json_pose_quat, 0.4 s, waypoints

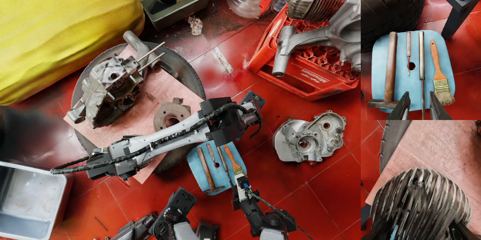R 268 135 309, 16 10 -98, 57 -82 1, 76. L -121 0 237, 53 -36 -77, -56 -83 -1, 28. Camera 150 0 971, 7 -10 -99, -80 -60 0
{"right": {"position": [0.268, 0.135, 0.309], "rotation": [0.023, -0.951, -0.296, -0.089], "gripper": 0.076}, "left": {"position": [-0.121, 0.000, 0.237], "rotation": [0.098, 0.898, -0.279, 0.326], "gripper": 0.028}}

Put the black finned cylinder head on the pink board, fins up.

{"right": {"position": [0.269, 0.137, 0.281], "rotation": [0.024, -0.951, -0.296, -0.088], "gripper": 0.035}, "left": {"position": [-0.122, 0.000, 0.237], "rotation": [0.097, 0.898, -0.279, 0.325]}}
